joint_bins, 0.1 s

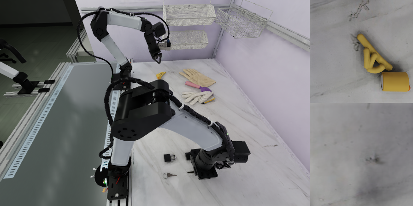R joints -7 105 66 -51 0 -8, 313 -340 28, -2 0 -100, 2 -100 0, 20. L joints 18 65 49 -54 4 9, 235 367 122, 32 5 -95, 14 -99 -1, 65. Camera 126 -501 615, 7 68 -73, 99 -10 0

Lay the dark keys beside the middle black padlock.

128 128 128 128 128 128 50 128 128 128 128 128 128 172
